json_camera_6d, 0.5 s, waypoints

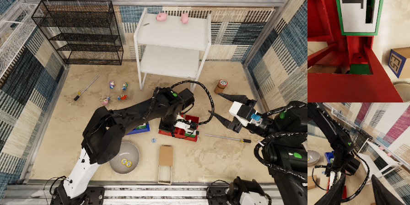R 200 5 494, -79 -46 40, 48 -88 -6, 59. L 66 114 732, 3 50 86, -24 84 -48, 36. Camera 744, -1 -52 -86
{"right": {"position": [0.200, 0.005, 0.494], "rotation": [-0.380, -0.138, -0.915, 0.475, -0.877, -0.065], "gripper": 0.059}, "left": {"position": [0.066, 0.114, 0.732], "rotation": [0.970, 0.193, -0.149, -0.241, 0.842, -0.482], "gripper": 0.036}}

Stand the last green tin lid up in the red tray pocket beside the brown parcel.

{"right": {"position": [0.200, 0.005, 0.494], "rotation": [-0.379, -0.138, -0.915, 0.474, -0.878, -0.064], "gripper": 0.059}, "left": {"position": [0.058, 0.103, 0.703], "rotation": [0.970, 0.202, -0.138, -0.244, 0.831, -0.500], "gripper": 0.041}}
